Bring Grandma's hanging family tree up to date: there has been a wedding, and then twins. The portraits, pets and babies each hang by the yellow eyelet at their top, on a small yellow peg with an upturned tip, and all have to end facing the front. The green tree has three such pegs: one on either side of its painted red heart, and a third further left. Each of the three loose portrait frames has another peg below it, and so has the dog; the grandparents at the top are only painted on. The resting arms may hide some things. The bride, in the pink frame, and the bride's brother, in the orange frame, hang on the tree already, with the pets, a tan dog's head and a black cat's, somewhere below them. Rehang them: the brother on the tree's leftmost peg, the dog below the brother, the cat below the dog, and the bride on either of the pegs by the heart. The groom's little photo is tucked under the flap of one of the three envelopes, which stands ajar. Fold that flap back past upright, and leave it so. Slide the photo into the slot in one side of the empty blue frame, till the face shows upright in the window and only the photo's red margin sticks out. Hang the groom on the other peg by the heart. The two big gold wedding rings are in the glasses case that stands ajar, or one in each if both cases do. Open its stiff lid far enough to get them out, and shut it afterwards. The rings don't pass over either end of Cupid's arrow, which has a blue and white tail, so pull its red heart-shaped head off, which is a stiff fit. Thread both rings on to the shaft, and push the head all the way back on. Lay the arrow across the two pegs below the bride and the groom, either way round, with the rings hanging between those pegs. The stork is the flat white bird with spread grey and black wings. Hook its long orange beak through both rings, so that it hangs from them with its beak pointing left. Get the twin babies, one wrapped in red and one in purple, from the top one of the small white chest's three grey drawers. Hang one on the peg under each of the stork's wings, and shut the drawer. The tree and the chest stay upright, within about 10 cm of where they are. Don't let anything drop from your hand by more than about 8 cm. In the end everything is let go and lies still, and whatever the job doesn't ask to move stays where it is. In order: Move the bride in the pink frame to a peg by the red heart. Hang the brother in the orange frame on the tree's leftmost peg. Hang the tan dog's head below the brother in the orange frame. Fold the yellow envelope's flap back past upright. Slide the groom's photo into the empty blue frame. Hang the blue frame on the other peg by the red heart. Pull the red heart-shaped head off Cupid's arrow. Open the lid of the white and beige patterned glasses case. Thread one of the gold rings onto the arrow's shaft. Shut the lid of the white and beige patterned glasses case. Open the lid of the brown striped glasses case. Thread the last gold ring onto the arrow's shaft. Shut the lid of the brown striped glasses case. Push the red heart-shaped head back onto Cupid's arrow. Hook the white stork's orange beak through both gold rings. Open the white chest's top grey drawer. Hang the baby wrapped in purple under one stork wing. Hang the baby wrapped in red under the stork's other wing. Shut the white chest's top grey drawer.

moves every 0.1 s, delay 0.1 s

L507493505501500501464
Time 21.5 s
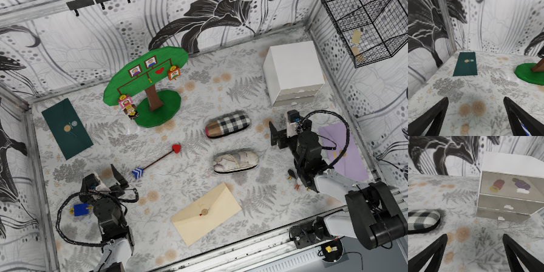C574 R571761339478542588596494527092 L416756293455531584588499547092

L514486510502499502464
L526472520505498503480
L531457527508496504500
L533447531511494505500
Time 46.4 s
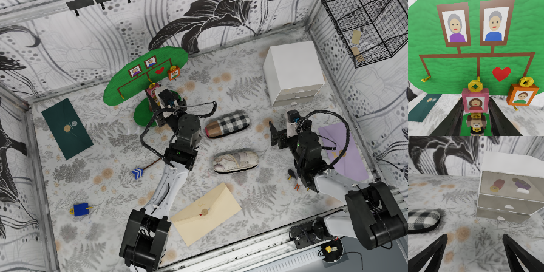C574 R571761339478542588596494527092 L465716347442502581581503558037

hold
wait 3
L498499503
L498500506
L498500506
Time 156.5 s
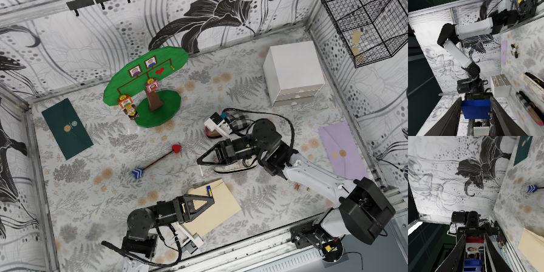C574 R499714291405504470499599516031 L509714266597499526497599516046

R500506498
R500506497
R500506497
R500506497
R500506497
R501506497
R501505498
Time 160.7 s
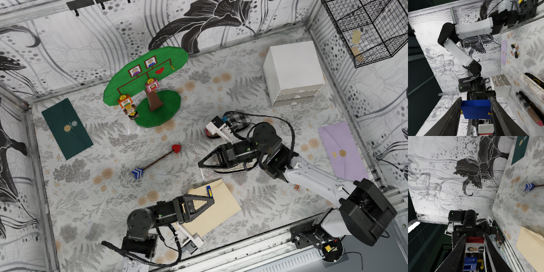C574 R500717289404505471500599516031 L509714266597499526497599515046

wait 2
R500499502
R499499505
R498498507
R497498509
R496498511
R495498511
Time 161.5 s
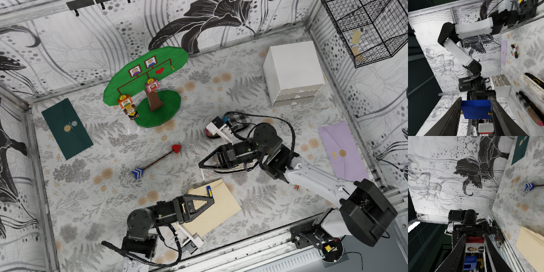C574 R500716289404505471500599517031 L509714266597499526497599515046

R496500510
R497501509
R498501508
R498501508
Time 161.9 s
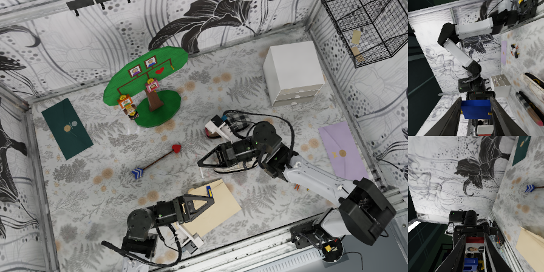C574 R499716290404504471499598517031 L509714266597499526497599515046

R498501508
R498501507
R498501507
R498502506
R498502505
R498502505
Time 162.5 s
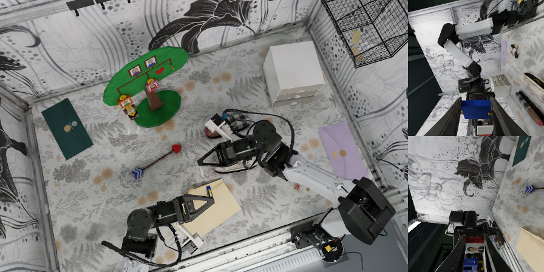C574 R499716291404504471499598518031 L509714266597499526497599515046

R498501505
R498501504
R498501504
R499502504
R499502504
R499502504
R499502504
R499502504
R498501504
R499501503
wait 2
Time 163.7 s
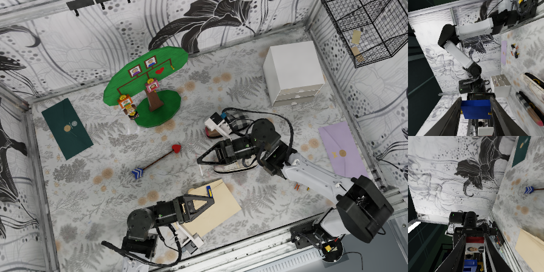C574 R499716292404504471499598517031 L509714266597499526497599515046

hold
R501499498497500500490
R503497496494500501490
R505495494492500501490
R507494492491500502490
R507496489491500501490
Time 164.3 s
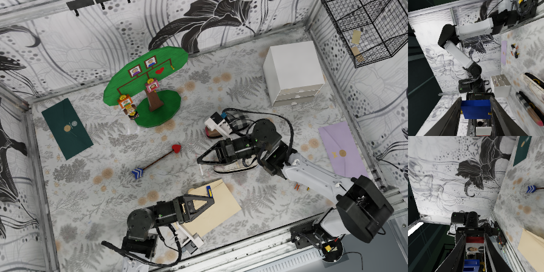C574 R499715292404503471498599514031 L509714266597499526497599515046

R508495488493500502490
R507492486496500502490
R507491486497500503490
R505492489
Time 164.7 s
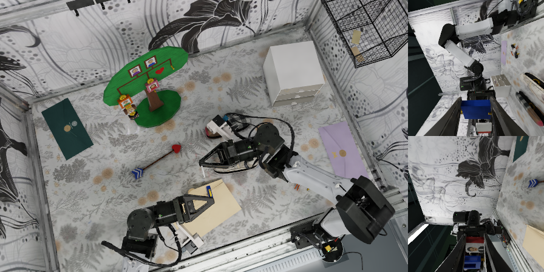C574 R501715290404501471499600507031 L509714266597499526497599515046

R504494491
R503496492
R503497493
R503497493
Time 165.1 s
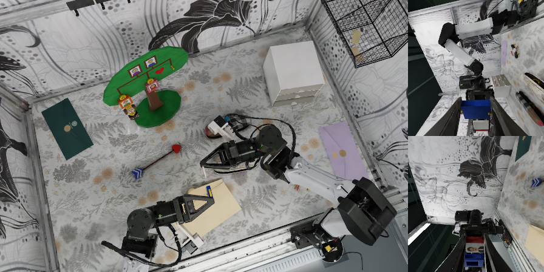C574 R501714290404499471497600507031 L509714266597499526497599515046

R503497493
R503497493
R503497493
R503497493
R502497494
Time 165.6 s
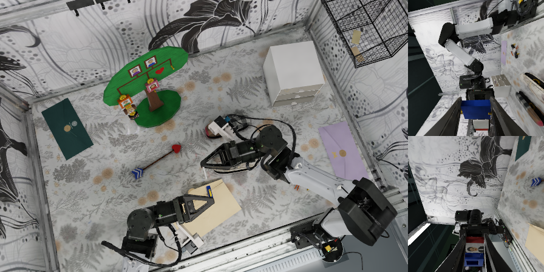C574 R502714289404499471497600506031 L509714266597499526497599515046

R500497496
R499498498
R499500500
hold
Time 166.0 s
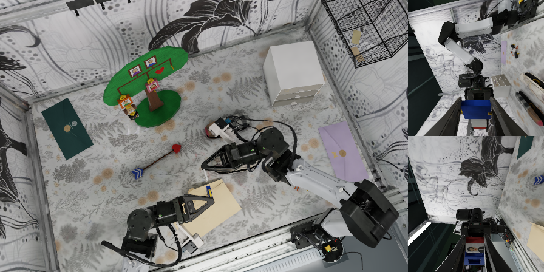C574 R502713288404498471496600506031 L509714266597499526497599515046

hold
R500500498
R501500495
R501500493
R501500492
R501501496
R500502498
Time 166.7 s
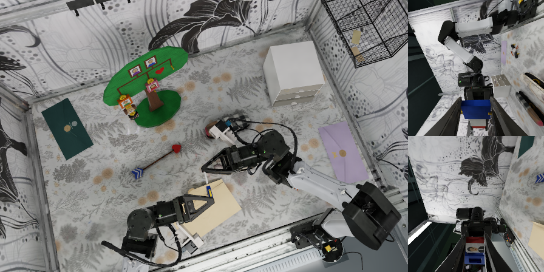C574 R502713286404498471496600506031 L509714266597499526497599515046

hold
hold
hold
R500501499
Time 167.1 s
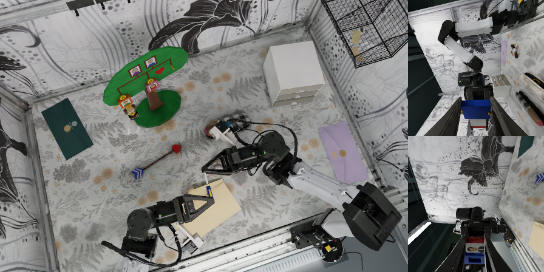C574 R502713286404498471496600506031 L509714266597499526497599515046

R501501497
R501501496
R502500495
R501500495
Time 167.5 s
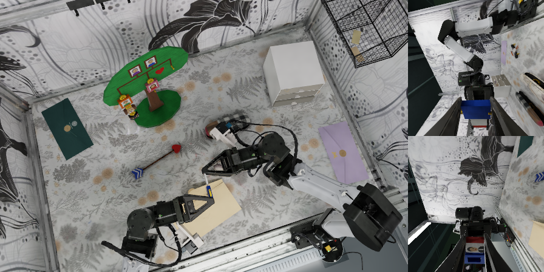C574 R502714285404498471497600506031 L509714266597499526497599515046

R501500494
R502500493
R502501492
R502501495
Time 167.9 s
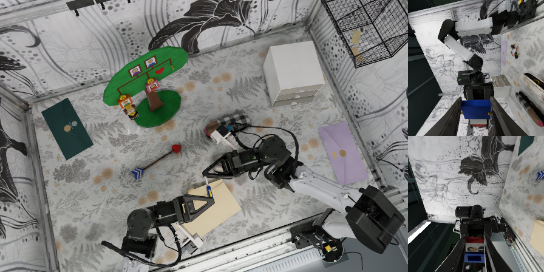C574 R503714283404498471496600506031 L509714266597499526497599515046

R502501495
R502501494
R502501494
R502501493
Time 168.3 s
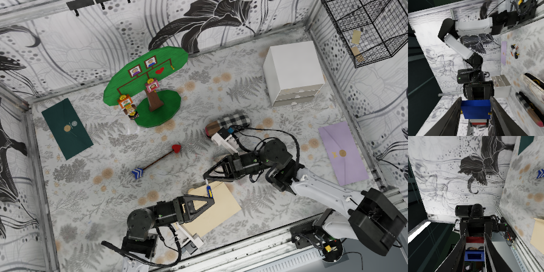C574 R503714281404498471496600506031 L509714266597499525497599515046

R502501494
R502502495
R502502494
R502502493
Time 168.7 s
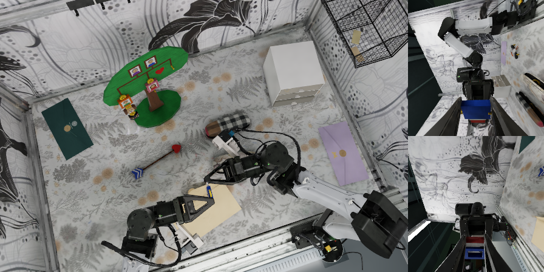C574 R504714279404498472496600506031 L509714266597499525497599515046

R502502493
R502502493
R502503493
R502503494
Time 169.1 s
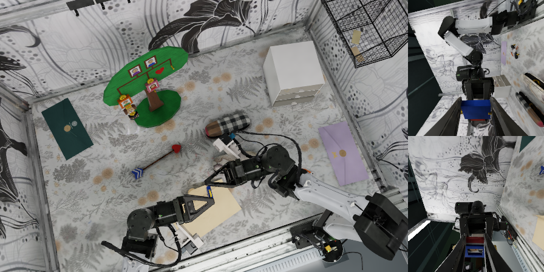C574 R504714277404498472496600506031 L509714266597499525497599515046

R501502496
R501502497
R501502497
R501502497
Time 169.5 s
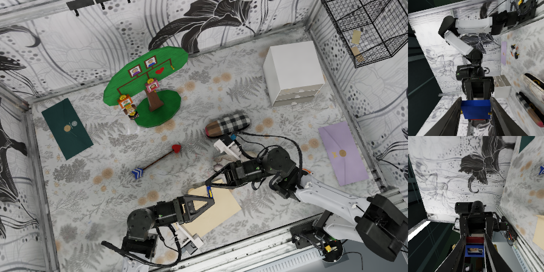C574 R505714276404498473496600506031 L509714266597499525497599515046

R501502497
R501502497
R500502497
R500502497
R500502498
R500502498
R500502498
R500502497
R500502498
R500502498
R500502498
R500502498
R500502498
R500502498
R500502498
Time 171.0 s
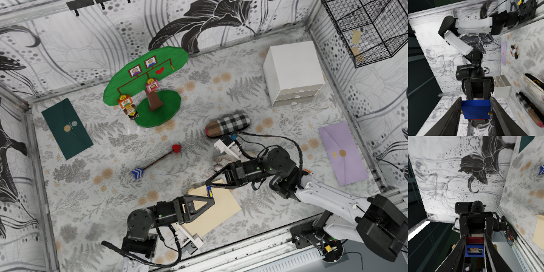C574 R505714276404498473496600506031 L509714266597499525497599515046

R500502498
R500502498
R500502498
R500502498
R500502498
R500501498
R500501500500500499514
R500500502500501500511
R499500502500501500515
